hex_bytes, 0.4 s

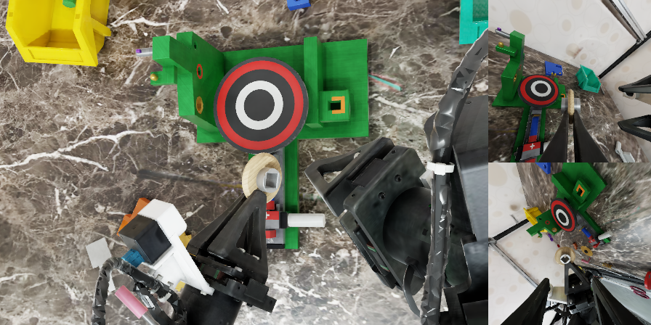R -76 486 7, -72 65 25, 35 65 -67, 60. L -166 523 0, 33 26 91, 85 -49 -17, 8. Camera 692, -31 95 8, 95 32 0

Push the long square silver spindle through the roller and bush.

A1C8A984C78593C6559E97FB71D9208F88329A3FFF
